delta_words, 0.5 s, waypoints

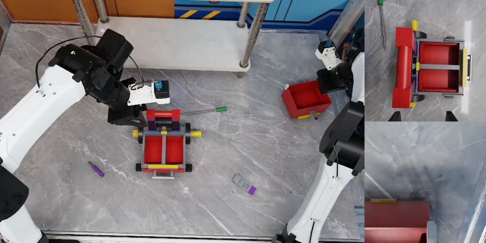R 451 833 525, -5 97 24, 97 -1 24, 3. L -82 702 352, 47 88 -3, 3 -4 -100, 43. Camera 890, 2 90 43, 100 -2 0

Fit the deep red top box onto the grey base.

R left 15 up 49 near 30 tipleft 1 close 3 L left 46 up 21 near 38 tipaway 4 ccw 3 tipright 15 open 1
